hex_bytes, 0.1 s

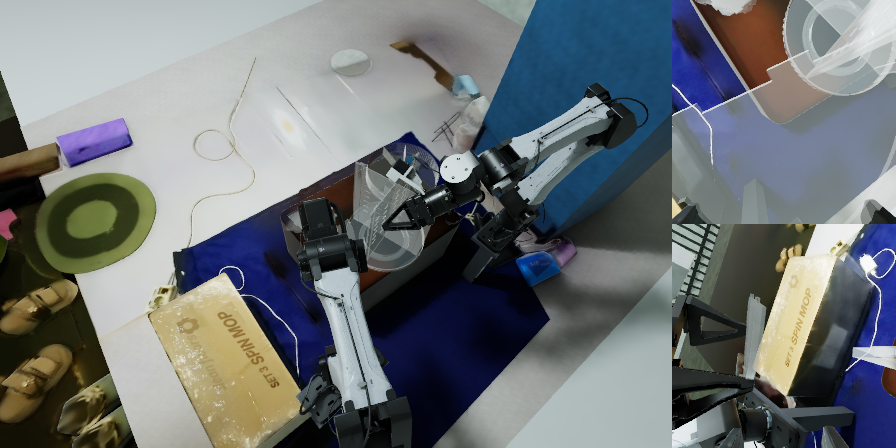R 117 707 427, -85 47 -21, 26 74 62, 44. L 2 741 355, 11 91 41, 98 -17 10, 84. Camera 1023, 0 86 52, 100 0 0

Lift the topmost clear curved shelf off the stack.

7D97EB8118187FE8168B07EB8138027E881D83528A
